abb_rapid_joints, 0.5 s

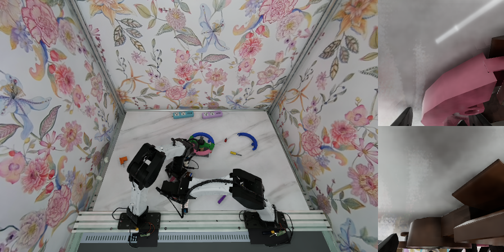R joints 78 121 85 -43 29 -109, 167 97 22, 51 4 -86, -9 100 0, 91. L joints -37 114 72 -71 2 1, 202 147 15, -32 20 -93, -60 -80 4, 56. Camera -128 70 892, 63 -1 -77, -1 -100 0
T_ROB_R: MoveAbsJ [78.1,121.4,84.6,-43.2,29.1,-109.2], vmax, fine, tool0;
T_ROB_R: g_MoveTo 90.9;
T_ROB_L: MoveAbsJ [-36.7,113.9,71.8,-70.6,2.3,1.2], vmax, fine, tool0;
T_ROB_L: g_MoveTo 55.7;

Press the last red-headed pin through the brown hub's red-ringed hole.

T_ROB_R: MoveAbsJ [78.2,122.0,84.9,-43.4,28.9,-109.2], vmax, fine, tool0;
T_ROB_R: g_MoveTo 91.3;
T_ROB_L: MoveAbsJ [-36.5,113.2,71.7,-70.7,0.5,1.2], vmax, fine, tool0;
T_ROB_L: g_MoveTo 56.0;
